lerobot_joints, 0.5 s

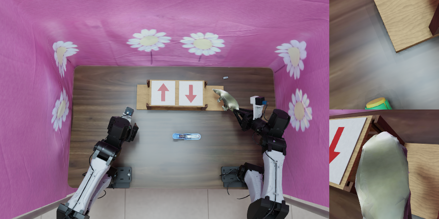R joints -16 57 36 -29 -47 -3, 274 -257 167, 62 59 -52, 31 -79 -53, 21. L joints -26 52 38 -42 -7 2, 233 223 130, 57 -12 -81, -38 -91 -13, 75. Camera 82 57 1314, 17 0 -99, 0 -100 0
{"right_j1.pos": -15.5, "right_j2.pos": 57.2, "right_j3.pos": 36.2, "right_j4.pos": -29.0, "right_j5.pos": -47.1, "right_j6.pos": -2.8, "right_grip.pos": 22, "left_j1.pos": -25.7, "left_j2.pos": 51.9, "left_j3.pos": 38.3, "left_j4.pos": -41.7, "left_j5.pos": -7.4, "left_j6.pos": 1.8, "left_grip.pos": 79}

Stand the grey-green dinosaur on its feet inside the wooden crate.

{"right_j1.pos": -21.0, "right_j2.pos": 58.8, "right_j3.pos": 29.7, "right_j4.pos": -22.8, "right_j5.pos": -54.6, "right_j6.pos": -27.4, "right_grip.pos": 0, "left_j1.pos": -14.6, "left_j2.pos": 48.4, "left_j3.pos": 38.4, "left_j4.pos": -56.2, "left_j5.pos": 0.6, "left_j6.pos": 0.5, "left_grip.pos": 79}
